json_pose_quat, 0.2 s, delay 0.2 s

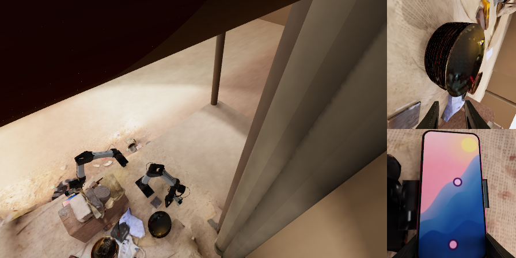R 514 -235 14, 54 0 -84, -4 -100 -2, 73. L -48 517 161, 74 28 -61, 55 27 79, 34. Camera 201 1102 1818, -47 -48 -74, -72 70 0
{"right": {"position": [0.514, -0.235, 0.014], "rotation": [0.007, -0.960, 0.021, -0.278], "gripper": 0.073}, "left": {"position": [-0.048, 0.517, 0.161], "rotation": [0.261, 0.487, 0.753, 0.356], "gripper": 0.034}}

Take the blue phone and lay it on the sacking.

{"right": {"position": [0.515, -0.227, 0.001], "rotation": [0.013, -0.962, 0.010, -0.274], "gripper": 0.032}, "left": {"position": [-0.029, 0.520, 0.147], "rotation": [0.271, 0.473, 0.751, 0.371], "gripper": 0.033}}
